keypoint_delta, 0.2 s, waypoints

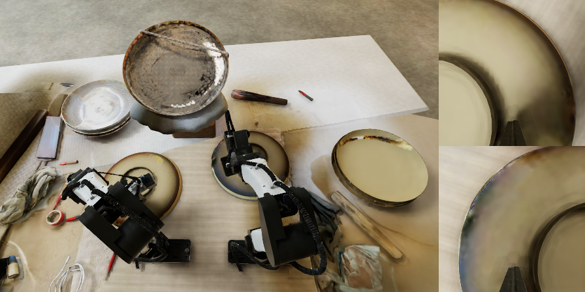R 39 798 437, -16 86 49, 95 0 31, 0. L -271 799 299, 41 87 28, 51 3 -86, 0. Camera 858, -1 84 54, 100 1 0

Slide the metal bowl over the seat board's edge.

R501501500500499501500499500 L503500497511496497511497497
